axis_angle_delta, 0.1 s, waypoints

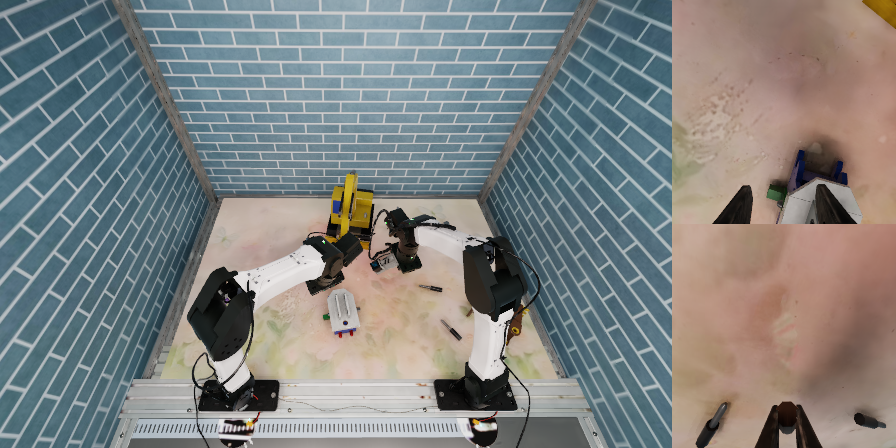R 370 -170 52, 12 -9 -99, 95 30 9, 13. L 279 103 117, 31 15 -94, 46 -89 0, 45. Camera -130 62 874, 64 -1 -77, 0 -100 1

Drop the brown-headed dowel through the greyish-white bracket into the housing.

right position: -4.9 3.1 3.7; rotation: 0.67 -0.38 -0.64 18.1; gripper: 0.0
left position: 0.0 0.0 0.0; rotation: 0.15 0.40 -0.91 0.2; gripper: 4.5
